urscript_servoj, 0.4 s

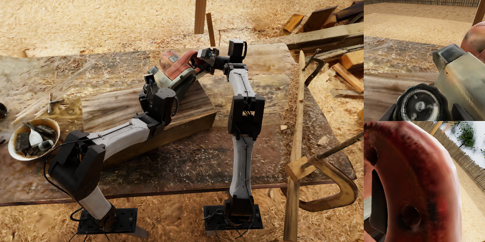R joints -4 143 128 -9 -66 -59, 626 -126 212, 45 88 -17, 76 -28 58, 50. L joints -37 98 62 12 -53 -19, 444 69 211, 92 31 -24, 32 -95 -2, 62. Camera -101 -49 826, 54 -1 -84, -3 -100 -1
servoj([-0.0782, 2.5023, 2.2355, -0.1621, -1.1440, -1.0263]) # right
rq_move(119) # right
servoj([-0.6378, 1.7177, 1.0830, 0.2100, -0.9182, -0.3359]) # left
rq_move(87) # left

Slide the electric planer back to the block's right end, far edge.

servoj([-0.0762, 2.5020, 2.2316, -0.1594, -1.1282, -1.0216]) # right
rq_move(226) # right
servoj([-0.6310, 1.7117, 1.0844, 0.2080, -0.9182, -0.3228]) # left
rq_move(128) # left
